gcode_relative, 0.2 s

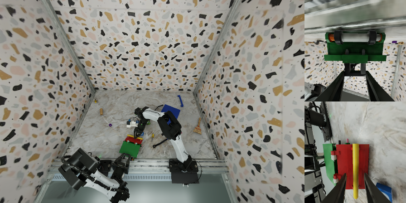R 198 46 46, -54 42 -73, 74 -18 -65, 39. L 46 94 87, 92 -23 -31, 24 97 -2, 48. Camera -133 -52 872, 64 -3 -76, 0 -100 4

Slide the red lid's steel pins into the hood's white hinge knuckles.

T1 G91 G1 X1.1 Y-1.2 Z1.2 A0.0 B0.0 C0.0 S39.9
T2 G91 G1 X0.0 Y0.0 Z0.0 A0.0 B0.0 C0.0 S2.5
